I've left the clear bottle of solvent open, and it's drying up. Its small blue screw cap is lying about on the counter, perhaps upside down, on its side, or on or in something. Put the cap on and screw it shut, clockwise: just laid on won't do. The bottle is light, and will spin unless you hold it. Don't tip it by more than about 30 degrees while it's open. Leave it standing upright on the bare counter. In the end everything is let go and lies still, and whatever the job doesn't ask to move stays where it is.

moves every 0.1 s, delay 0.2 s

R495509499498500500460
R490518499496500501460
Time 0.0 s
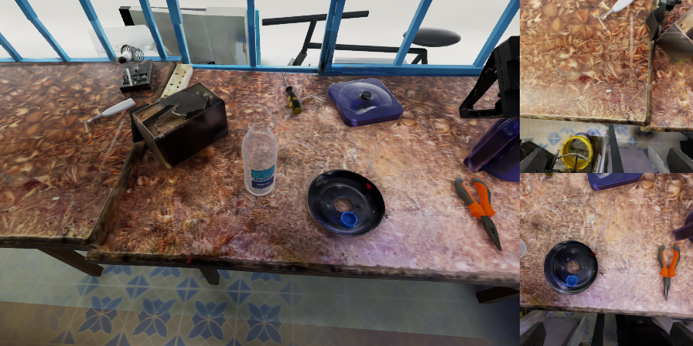C554 R571551306499589546600501500095 L393549308500588547600501498095

R479538496492499502476
R470551494490499502500
R464561493489500501500
R464563495489502500500
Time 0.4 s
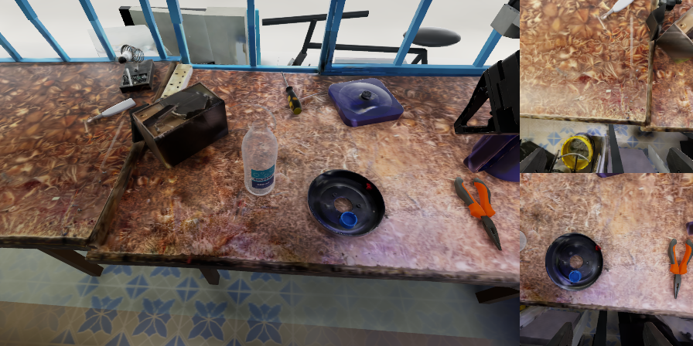C554 R565563305496593536600503503053 L393549308500588547600501498095

R465563498491503498500
R466564501492504497500
R473562505493504496500
R479560507495505496500
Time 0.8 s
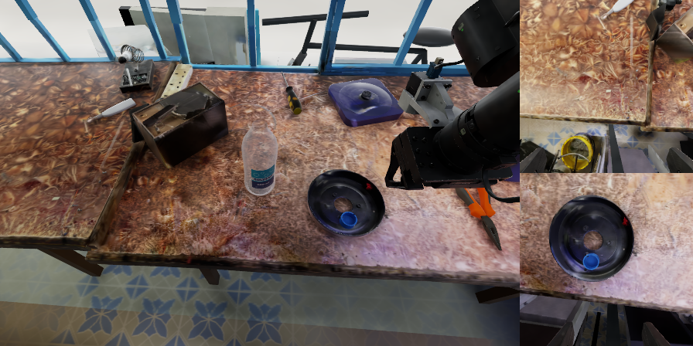C554 R551585301495598521600503507053 L393549308500588547600501498095

R490544509499505497500
R496530510502504498500
R500513509503503499500
R501506506502502499500
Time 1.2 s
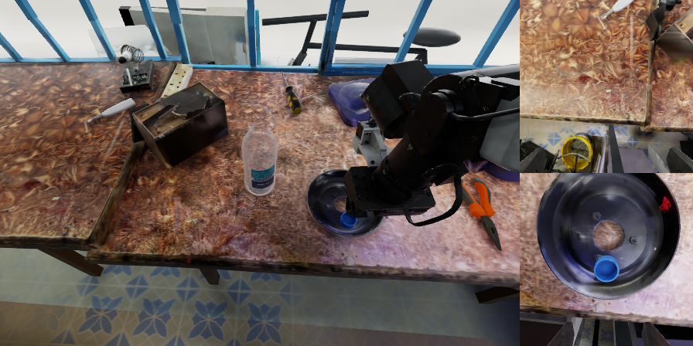C554 R546602302498599515600501504053 L393549308500588547600501498095

R501503502
R502503498
R502504497
R502503496
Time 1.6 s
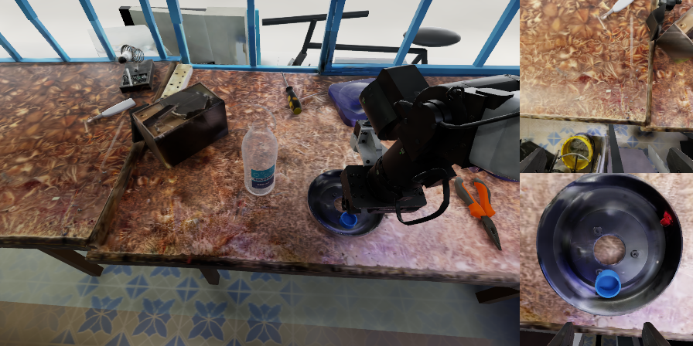C554 R545603305498598518600502503053 L393549308500588547600501498095

R502503496
R502502496
R501502496
R501502496
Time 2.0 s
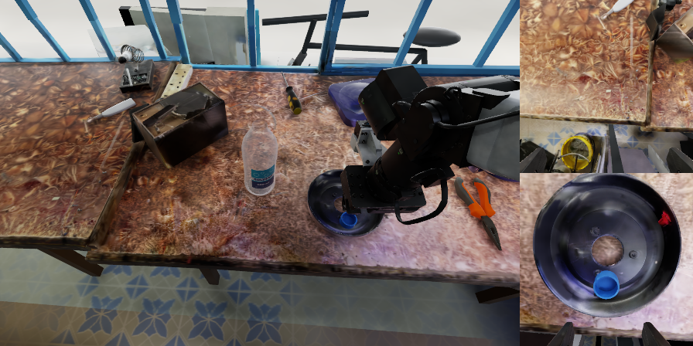C554 R546603305499598518600501502053 L393549308500588547600501498095

R500501497
hold
hold
hold
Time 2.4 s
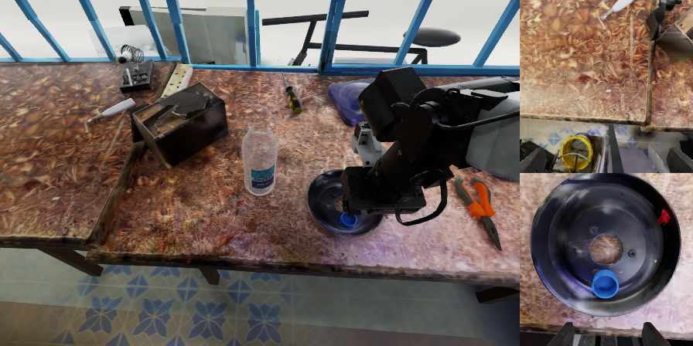C554 R546603304499599517600500503053 L393549308500588547600501498095

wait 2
R500505501500500500495 L503500502501499498460
R499511501500500500495 L507500505502499496460
R498523502 L515500510505497491472
R498532505 L522498516508495486492
R497534510503500501500 L530496521510494482500
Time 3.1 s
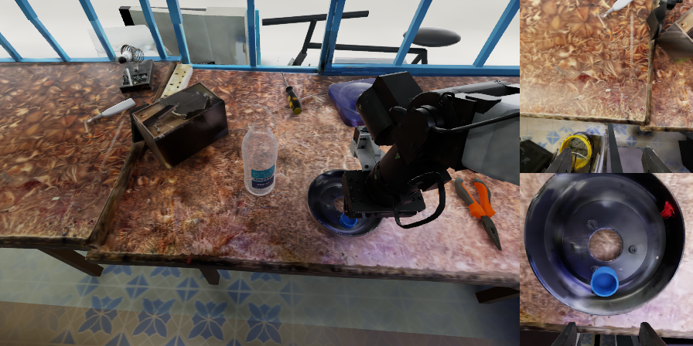C554 R546607302500599514600500503048 L394551309501588547600499500052

R497531514505500501500 L534492524512494479500
R497520516506500502500 L535490525512493478500
R497512516507500502500 L535489525511493477500
R497504514506500501500 L535489525511494476500
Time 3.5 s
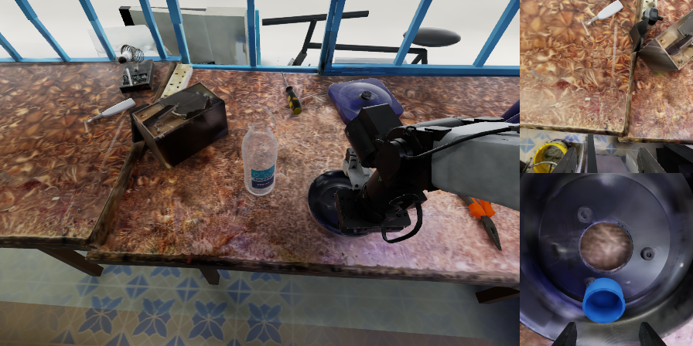C554 R546618302501599512600499503048 L402553314513585552598482505048

R498501511505500501500 L534489524510495475500
R499500508503500501500 L534488523509496475500
R499500506 L535486523509497475500
R499500505 L536485522508498475500
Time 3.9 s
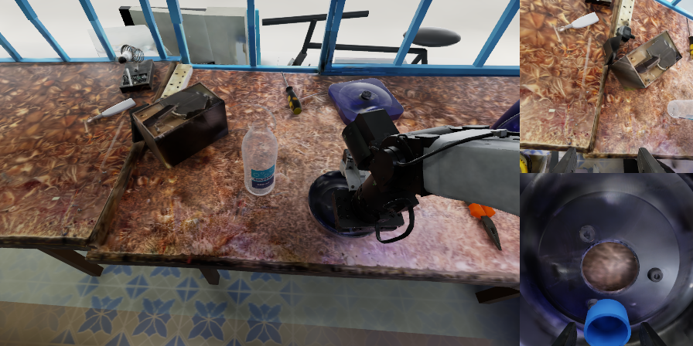C554 R546619304500599515600500503048 L411554319526578557592461510048

R499499505 L536486521507498474500
R500499504 L536485520506499474500
R500499503 L535485520505500474500
R500499502501500500473 L535484519504501475500
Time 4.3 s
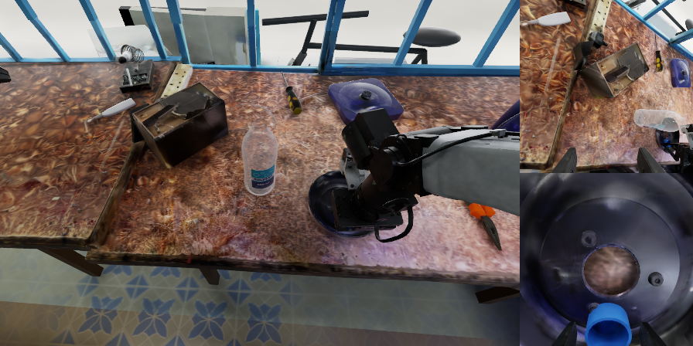C554 R545620305500599516600500503048 L420554324541569560580442512048

R499500501501500500473 L535486519503502475500
R500500501500500500486 L535488519501503475500
R500500500500500500492 L535490518500504475500
R501500500500500500492 L535489517499505476500
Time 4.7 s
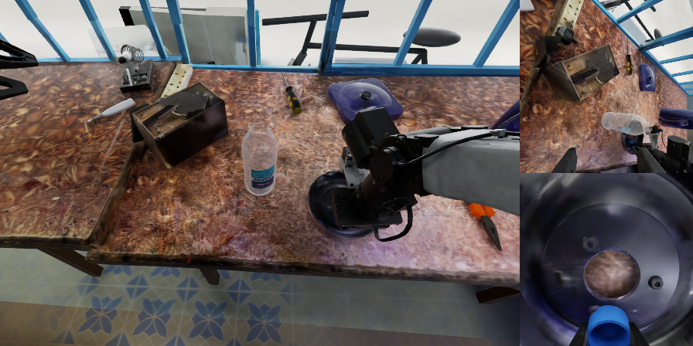C554 R545619305499599517600500503029 L430553329554558561565425513048

R500500500500500500492 L535488515499506476500
R500497499 L535488514498507476500
R500493498 L534488513497508477500
R499481499502501503490 L534488512496509477500
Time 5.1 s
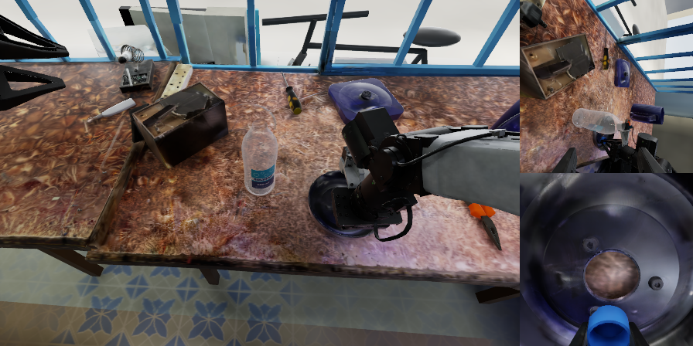C554 R545619305499599517600500503029 L438553332566549557550415515048

R498468501504501505490 L534488510495510478500
R491454511513503514490 L534489508494510479500
R485446521520504523490 L533489507494511480500
R479446529525504532490 L532490506493512480500
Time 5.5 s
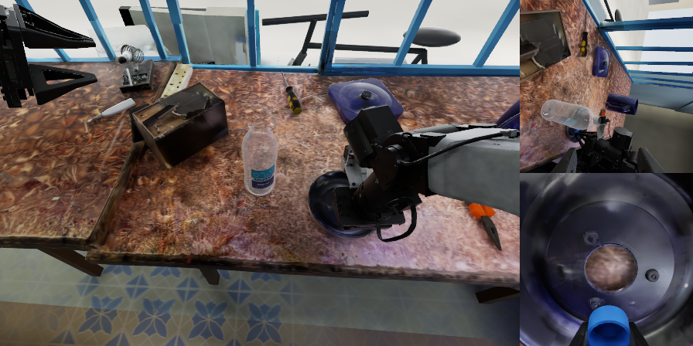C554 R545614305497598520600503502029 L448553336579537549531407520048

R472449534528503538490 L532490505493512481500
R465451535528499541490 L532490504492513482500
R459449536530495544490 L532489503492514483500
R454441539532490545490 L531488502491515484500
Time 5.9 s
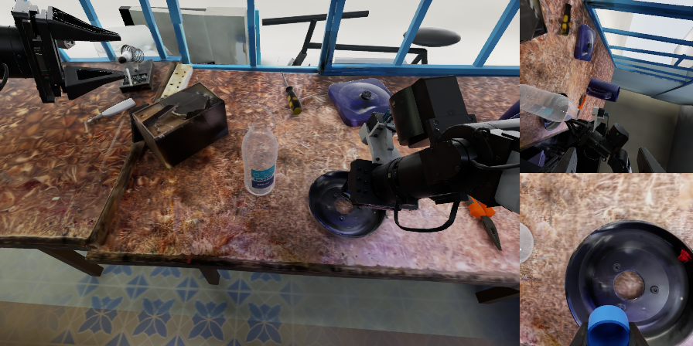C554 R541601313472586543595532499029 L457554339588527539517405527048

R451434539534487545490 L530485503492515484500
R446426538536482544490 L530480502492516485500
R444424536536478543490 L530480500493517486500
R441423531536473540490 L528481499492517487500
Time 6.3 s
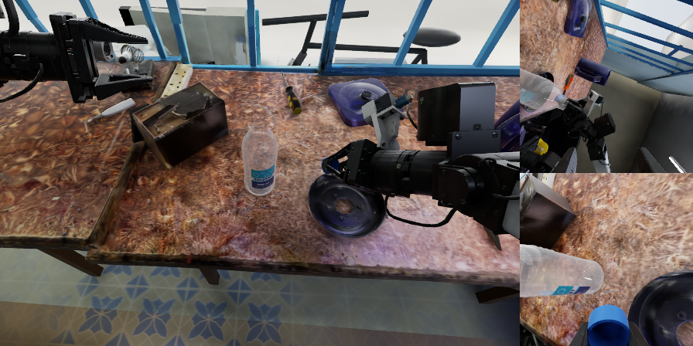C554 R530590323440553559574565517029 L465556340595519525508408539048

R438419525538469537490 L527483498492517489500
R432413518540465531490 L521485497494514491500
R430405515543463528490 L517486497496512493500
R431403510545463522490 L510487496499508495500
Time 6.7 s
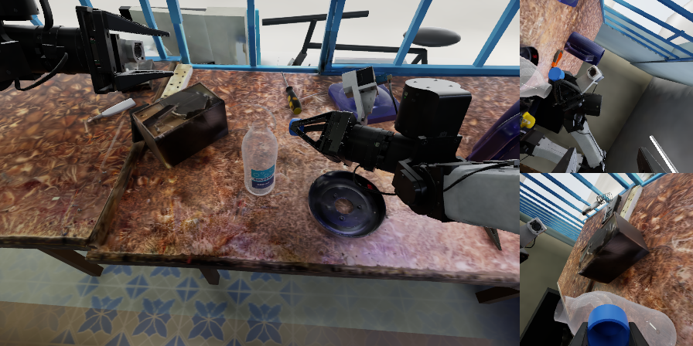C554 R513580335415515551541579545029 L473554341599511511504413549048

R437411501543465517490 L507488497501506496500
R453432492534472511490 L505489498502504497500
R466452489526479507490 L505491499503504498500
R483474488515487503490 L505493499503504498500
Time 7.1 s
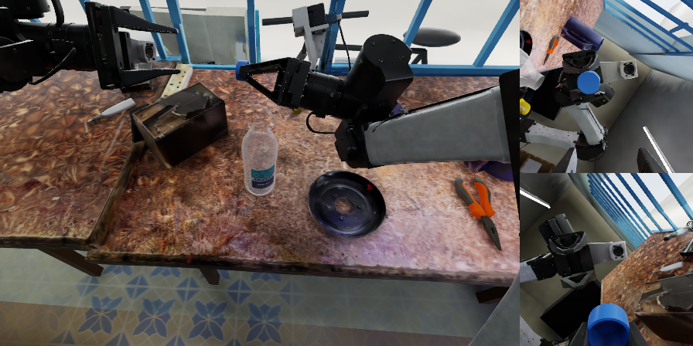C554 R491556343403482518505559581029 L475553340599508507504414551048

R493487491509493501490 L505493499503504498500
R498494493505496500490 L504494499502503499500
R498495495503498500490 L502496499
R498495497503498500490 L501497499
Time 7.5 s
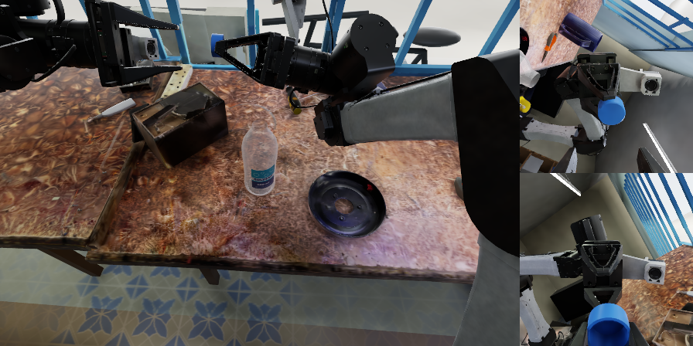C554 R488551340403479507496550587029 L476552340600507504504414550048

R498495497503498501490 L500501500
R499495498 L500502500
R499496498
hold
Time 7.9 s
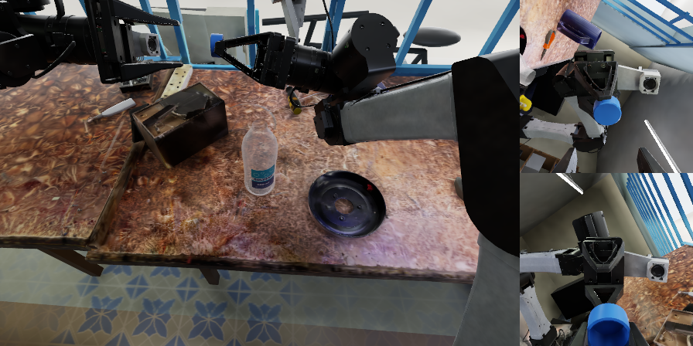C554 R488550340403478505494548588029 L476550340600506503504413549048

hold
hold
hold
hold
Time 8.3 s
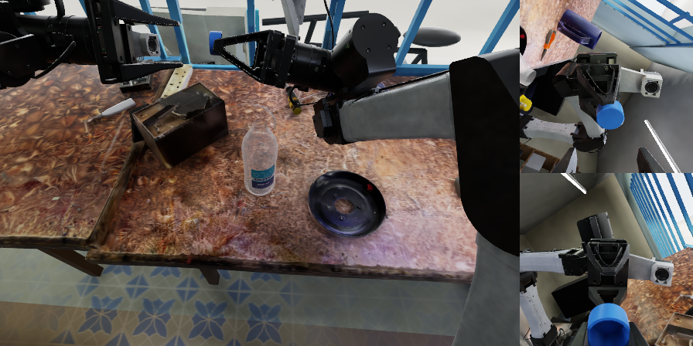C554 R487549339403478504493547588029 L476551340600506503504413549048

hold
hold
L504500501
L508499501
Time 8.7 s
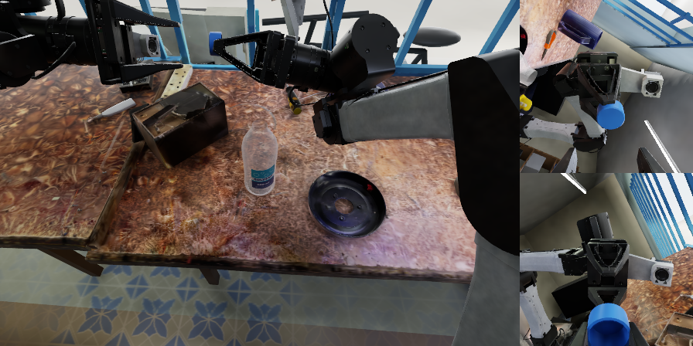C554 R487549339403478504493547588029 L476551340600507503504413549048

L517498501
L523497502
L526497504
L525497506500497499500
L518497507501496499500
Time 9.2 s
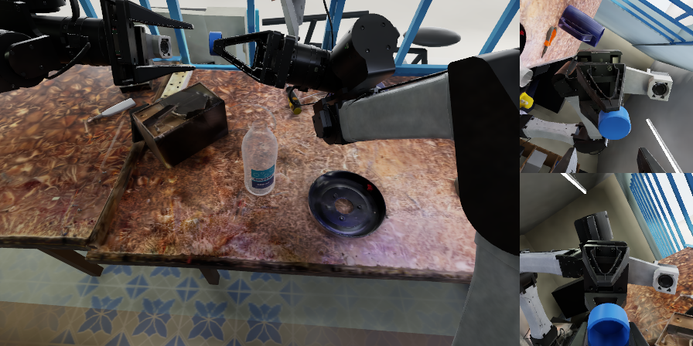C554 R487549339403478504493547588029 L483551338600507500506413550048

L512497507501496499500
L506495507501496499500
L502494507502497499500
L500495506502497499500
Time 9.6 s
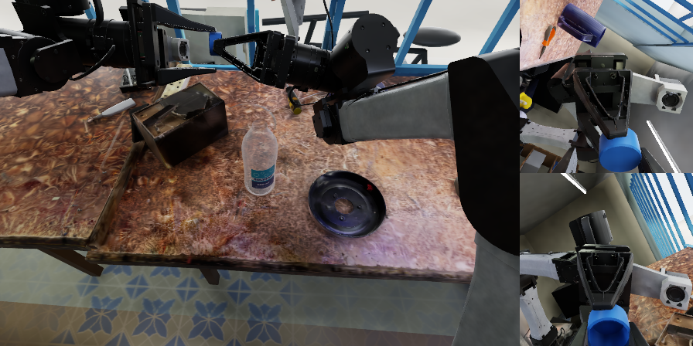C554 R487549339403478504493547588029 L489552339600507501506414550048

L500496505
L500497504
L499497504
L499497503
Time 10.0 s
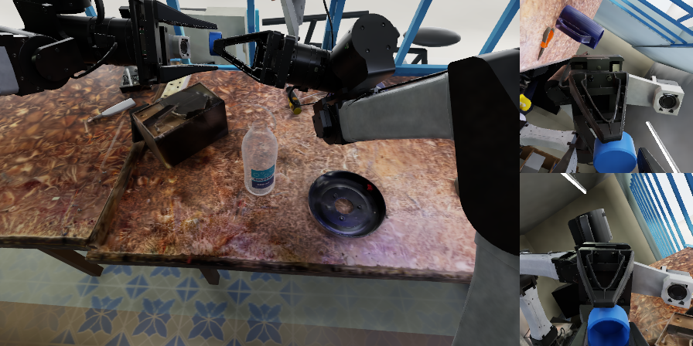C554 R487549339403478504493547588029 L489551339600507502505413550048

L499498502
hold
hold
hold
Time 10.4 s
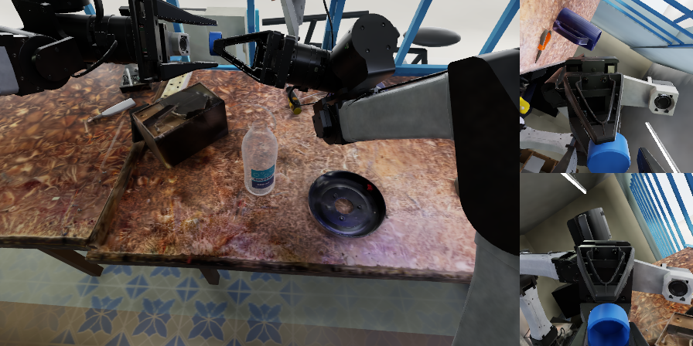C554 R487549339403478504493547588029 L489550340600507504504413549048

hold
L500501500499500500473
L500501500500500500473
L500501500500500500485
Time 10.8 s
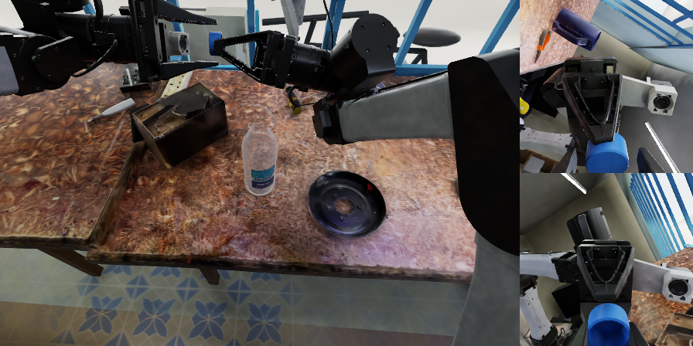C554 R487549339403478504493547588029 L489550340600506504504413549036

L499501500500500500492
L500501500500500500492
L500501500500500500492
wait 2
R499501500499500499535
R499501500499500499535
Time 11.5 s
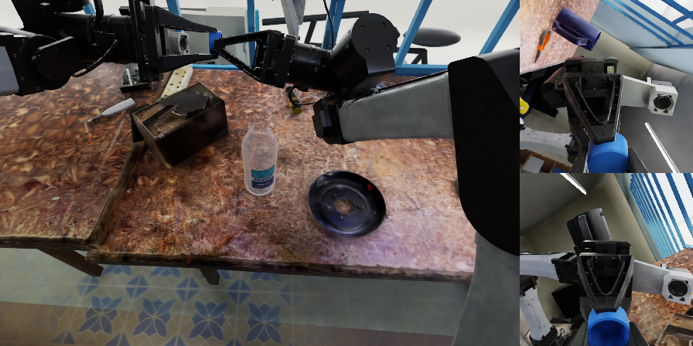C554 R487549340403478505493547588029 L489550340600506504504413549029

R500501500500500499522
hold
R500498498
R500498498
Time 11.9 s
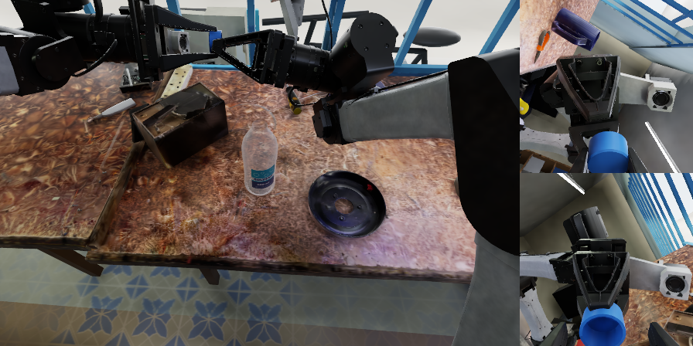C554 R487550340402479505494549587062 L489550340600506504504413549029

R500498498
R500498498
R504498498 L499502499
R508499499
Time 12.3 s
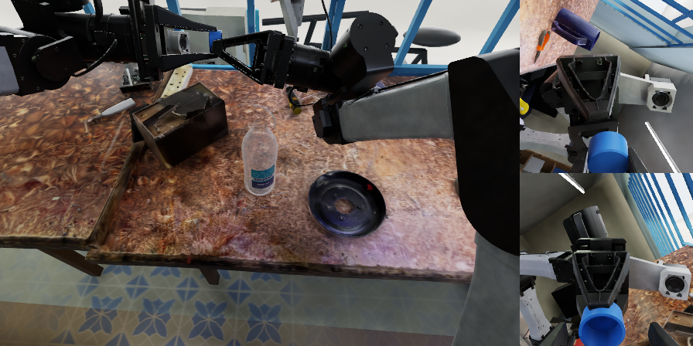C554 R487550340402479505494548588062 L489550340600506504504413549029

R521504497502502500532 L497503498498499502490
R532508495503504499532 L495503496497497504490
R542525488508511496517 L497510489493491512490
R545533481514516493500 L499514482489487519490
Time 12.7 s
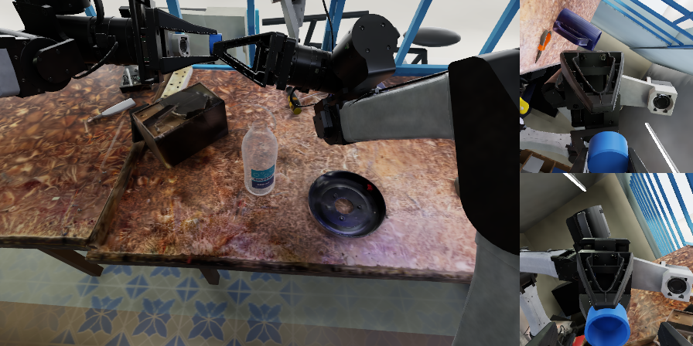C554 R490553339402480505495548588093 L489552340600508504504414551029

R542542472522518489500 L502516475489483529490
R538549473527520485500 L505518469489483537490
R536561477527519482500 L504523471491485544490
R535569481526519481500 L499527473493487549490
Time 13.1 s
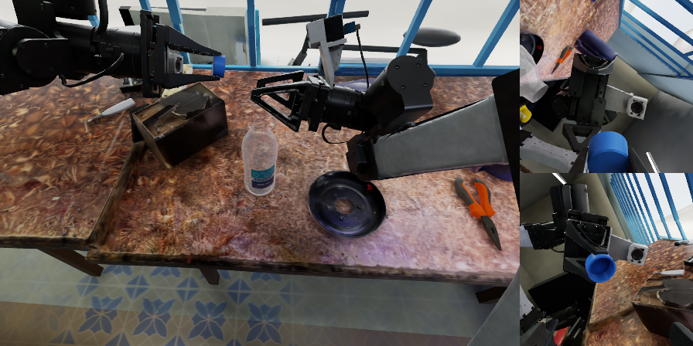C554 R504567331403488519514538591093 L491559335594531515515423562029

R532569485524516480500 L493532474495491554490
R529566487522514480500 L489543474495494557490
R522551492518510484500 L485551474495497559490
R516541495513507488500 L479550472496500558490
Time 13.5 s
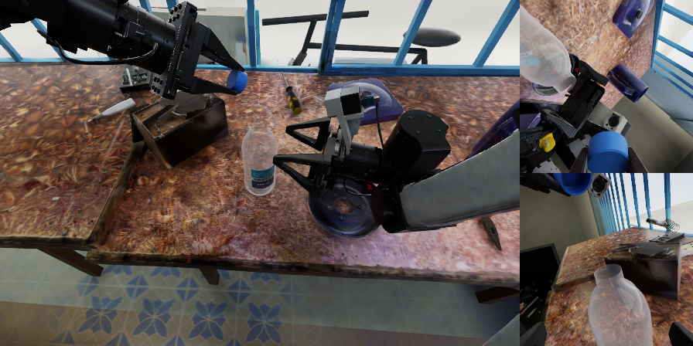C554 R513588324406501533533515593093 L497560328571566522540435565029

R510525498508505492500 L474538476497501549490
R507514500505503496500 L470526479498502540490
R505507500502503498500 L468516483498501528490
R505507500 L472508487498500519490
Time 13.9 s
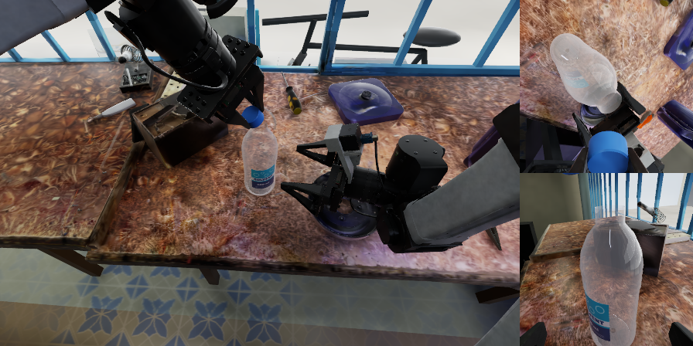C554 R516597323408506538538501593093 L499572322537591521565459564029

R504506500 L476504490498500512490
R504506499 L483501493499500508490
R503505500 L488500495499501506490
R502503500 L489500495499501505490
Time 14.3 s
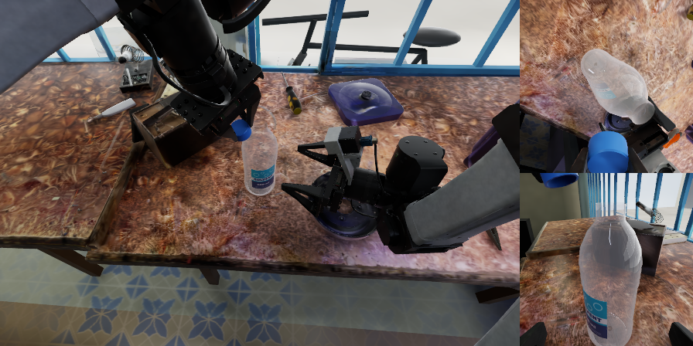C554 R517598323408507539539500592093 L494573321526595520569467564029

L491499496499501504490
L495499498
L498498499
hold
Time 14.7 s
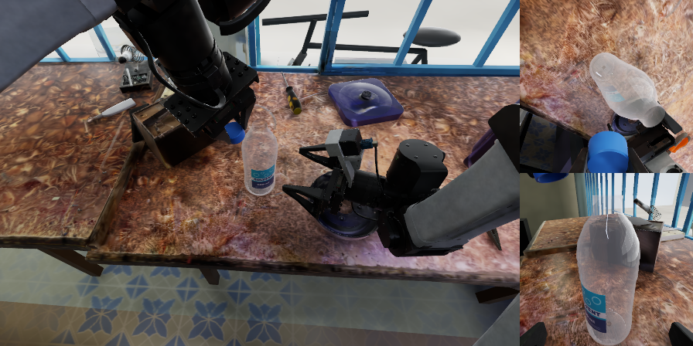C554 R517599323409507540540500592093 L491573319522596519571471564029

L501503501
L501505501
L502503501
hold
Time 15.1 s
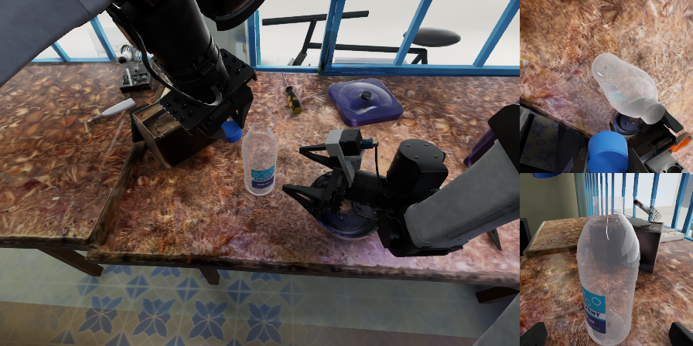C554 R517599323409507540540500592093 L491573319521596519572472564029

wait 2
R495502502
R490504505
R478507510
R468506516
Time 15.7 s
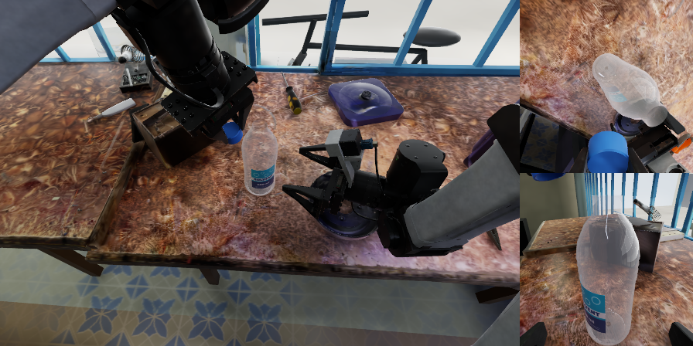C554 R517600323409508541541501591093 L491573319521596519572472564029

R463504519
R465503521504501500500 L501501501
R474501519503502500500
R480500516503502501500
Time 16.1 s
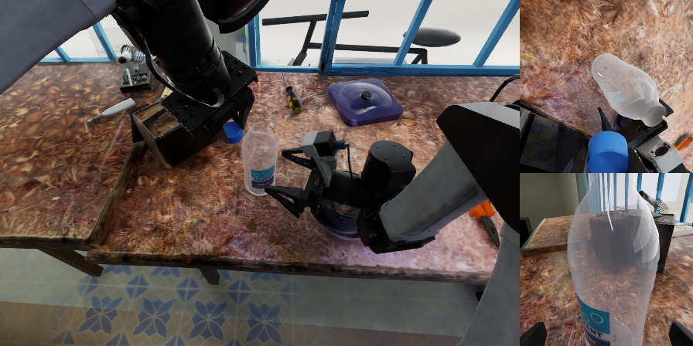C554 R507604326408509538539502592093 L491573320521596519572471564029

R488497511502502501500
R492496508 L500502499
R494494505
R495493504
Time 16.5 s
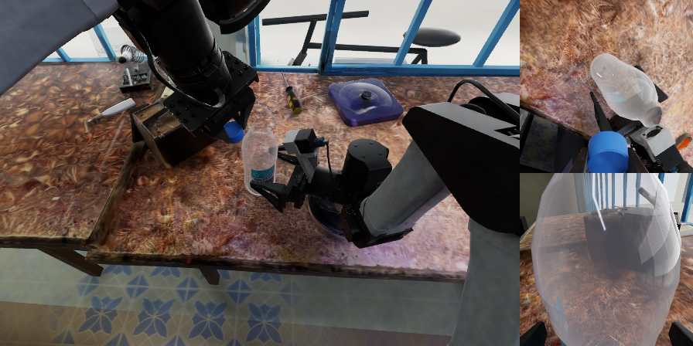C554 R503606329409509540540502591093 L492574320521596519572472564029

R495493504503500501500 L500498500
R495493503503499501500
R495494503503499501465
R497497501502499500465 L500498499
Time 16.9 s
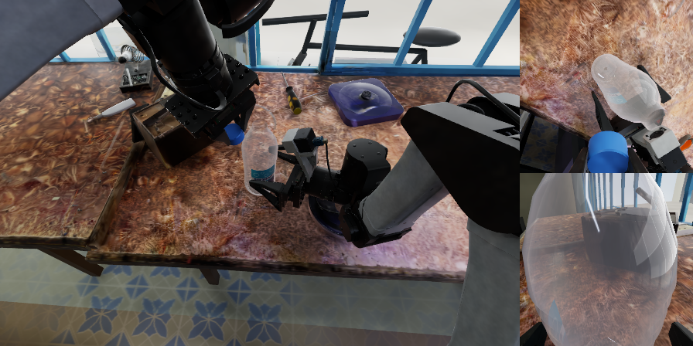C554 R502605330409508541541501591093 L492575320521596518572472564029

R499499500501500500481 L500498499
R500500500500500500494 L500498500
R500500499500500500494 L500496500
R500500499500499500494 L501496500
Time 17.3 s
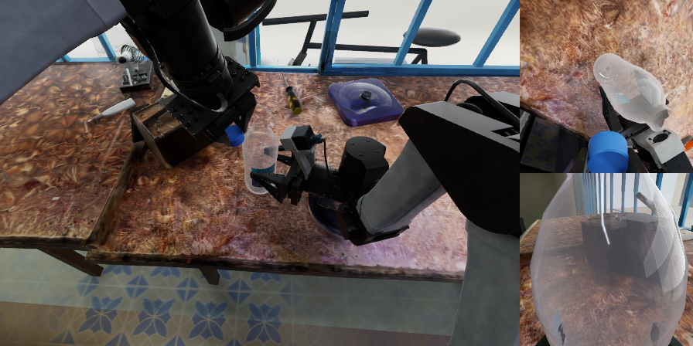C554 R502604331409507541541500591066 L492576320520596518572473564029

R499500499501499499504 L501497500
R498500498502500498500 L501497500
R497499497504500495500 L501497500
R496499496506500493500 L500498500
R495499494507500492500
R496499493507501491500
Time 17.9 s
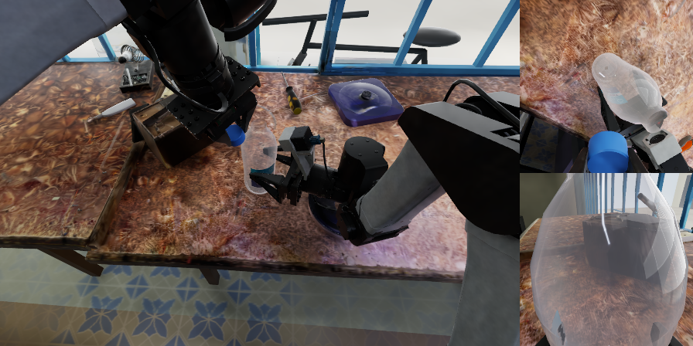C554 R501604330409508540540497592066 L492575320521596518572472564029

R496499493508501490500
R497499492508501490500 L500500499
R497500493507501490500
R498500493507501490500 L501502500
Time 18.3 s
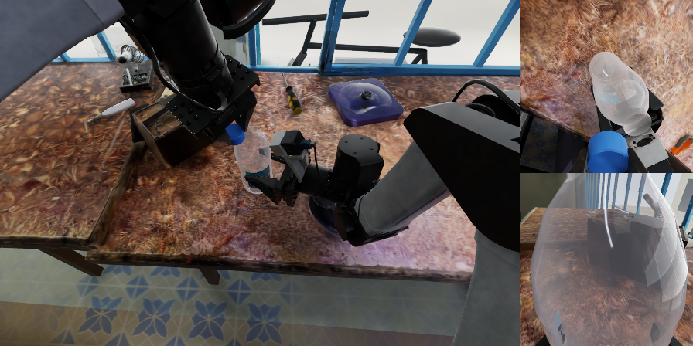C554 R499604329409512541539486591066 L492575320521596519572472564029

R499500494506501491500
R500500494505501493500
R501500496503501495500
R503500497501501497500
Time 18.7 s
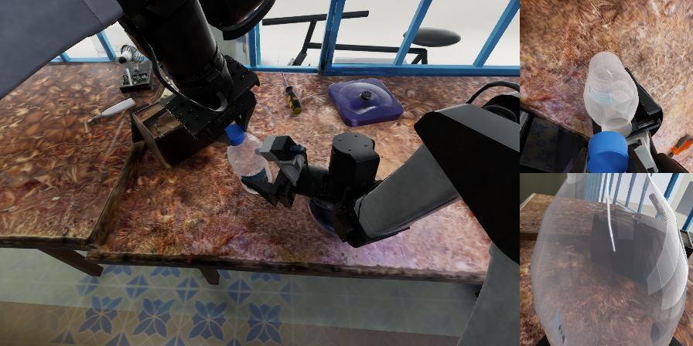C554 R497603328410516541537477590066 L492575320521596519572472564029

R503500497
R503500497
R503500497
R503500498
